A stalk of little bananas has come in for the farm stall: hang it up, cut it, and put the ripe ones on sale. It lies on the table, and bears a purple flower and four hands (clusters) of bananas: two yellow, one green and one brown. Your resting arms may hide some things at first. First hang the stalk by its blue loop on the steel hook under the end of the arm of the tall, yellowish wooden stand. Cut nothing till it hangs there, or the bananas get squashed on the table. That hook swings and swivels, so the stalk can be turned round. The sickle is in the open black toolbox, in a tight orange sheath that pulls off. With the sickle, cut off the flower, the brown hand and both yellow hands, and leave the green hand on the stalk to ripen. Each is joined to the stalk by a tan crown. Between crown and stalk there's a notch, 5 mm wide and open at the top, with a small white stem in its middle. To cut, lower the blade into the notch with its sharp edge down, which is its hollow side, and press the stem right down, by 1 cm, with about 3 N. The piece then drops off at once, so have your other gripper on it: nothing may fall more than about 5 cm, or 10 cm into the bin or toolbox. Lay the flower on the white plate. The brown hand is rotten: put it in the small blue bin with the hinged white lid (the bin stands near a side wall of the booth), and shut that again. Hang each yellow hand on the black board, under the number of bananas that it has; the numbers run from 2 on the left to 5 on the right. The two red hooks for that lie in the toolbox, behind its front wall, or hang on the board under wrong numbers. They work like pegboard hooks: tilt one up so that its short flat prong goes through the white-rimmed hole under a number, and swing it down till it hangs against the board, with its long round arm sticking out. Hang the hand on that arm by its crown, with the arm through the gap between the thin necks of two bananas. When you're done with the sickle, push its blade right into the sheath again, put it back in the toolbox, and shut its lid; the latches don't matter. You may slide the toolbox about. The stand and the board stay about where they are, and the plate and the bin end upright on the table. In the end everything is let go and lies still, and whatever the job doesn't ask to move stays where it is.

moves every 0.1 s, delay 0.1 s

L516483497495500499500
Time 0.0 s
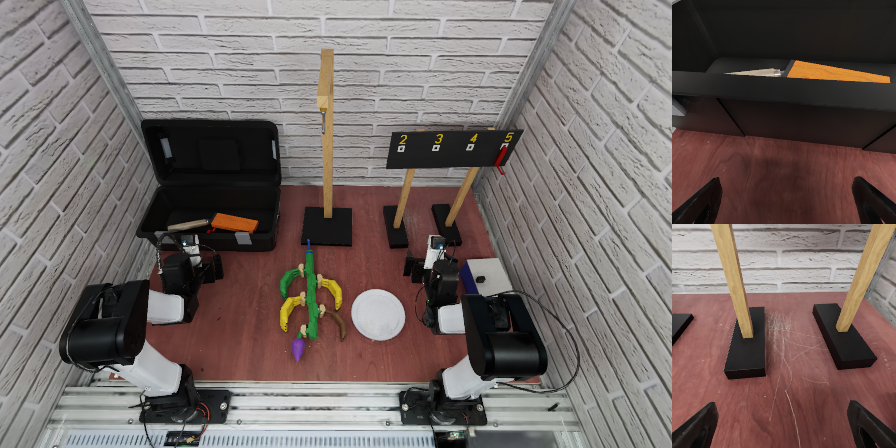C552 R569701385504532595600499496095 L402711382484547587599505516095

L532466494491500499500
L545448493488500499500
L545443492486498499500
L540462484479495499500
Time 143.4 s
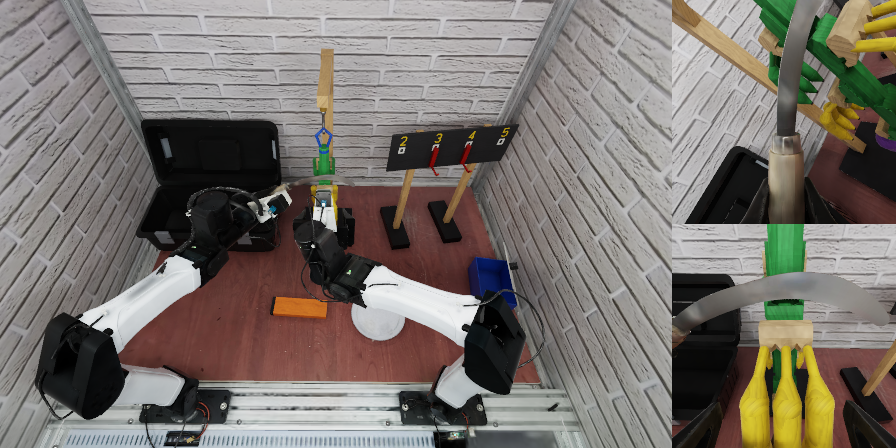C552 R495649378496521598600500504089 L467645390552510585549578461022

R503496497 L500511499
R503496498 L500516498
R503495498 L500521498
R502495498 L500523498
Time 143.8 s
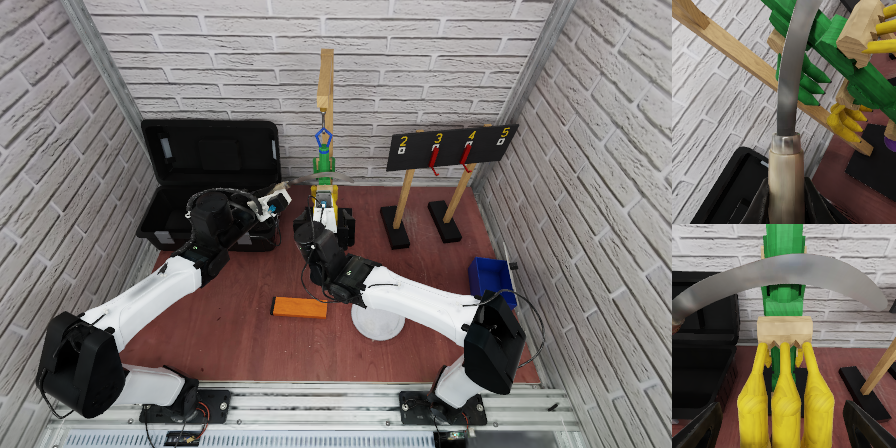C552 R495650378496522598600500504089 L467645391551507585551578463022

R502494498 L500520498
R502494498 L500516498
R502495498501500501460 L500513498
R501496498500500501460 L500512498
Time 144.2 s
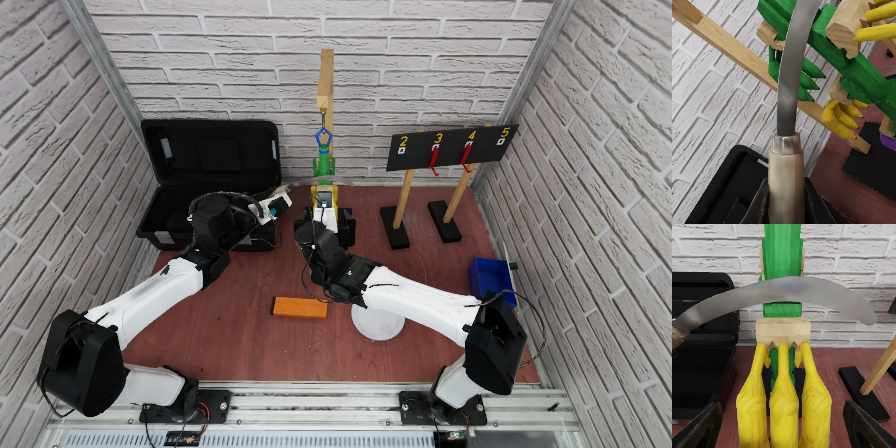C552 R495649378496521598600500504079 L467647391551507585551578463022

R500499499500500501478 L500513498
R499500500500500500492 L500513498
R499500500500500501492 L500512498
R499499500500500501492 L500508498
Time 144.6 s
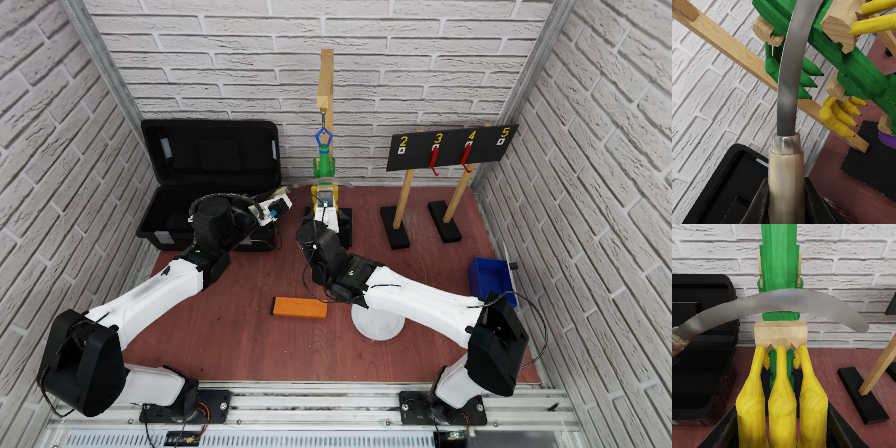C552 R496649377496521598600500504057 L467648391551508585550578462022

L501504499
hold
hold
hold
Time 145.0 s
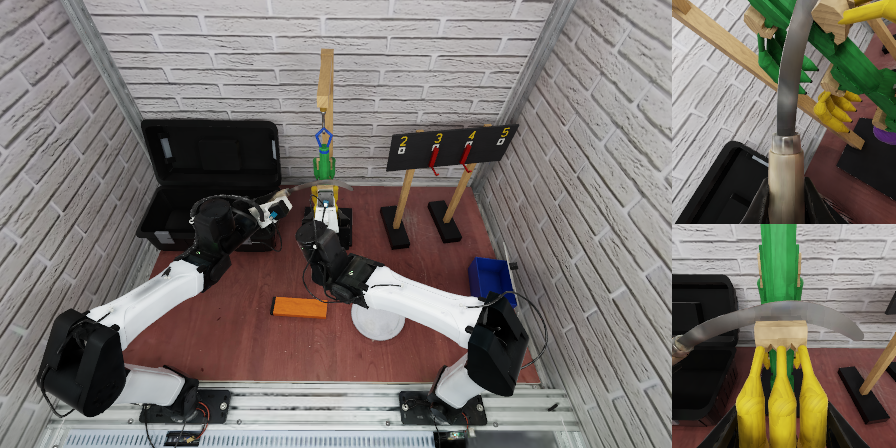C552 R496649377496521598600501503057 L467650390551509585550577461022

L501503500
L500507500
L500518499497500502490
L500528499494501504490
L499540498490501508490
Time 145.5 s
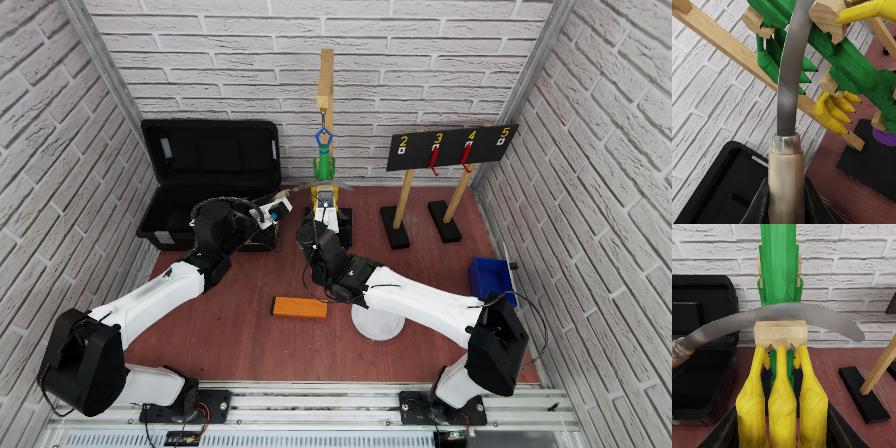C552 R496649377496521598600501504057 L467651390551508585551577462022

L499552497486501511490
L498556497485501512490
L498557497484501513490
L498554497485501513490
